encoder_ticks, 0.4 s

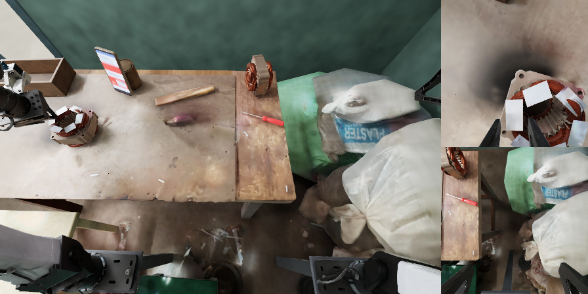R joints -12 77 98 -84 -5 -10, 276 -352 303, 47 0 -88, -1 -100 -1, 94. L joints 29 103 79 -46 3 7, 366 505 99, 33 12 -94, 36 -93 0, 31. Camera 53 6 543, 46 2 -89, 2 -100 -1
1914,2919,3165,1092,1986,1929,94,2382,3225,2950,1530,2082,2128,31

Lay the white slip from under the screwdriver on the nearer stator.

1914,2919,3165,1092,1986,1929,95,2372,3194,2975,1477,2078,2119,33
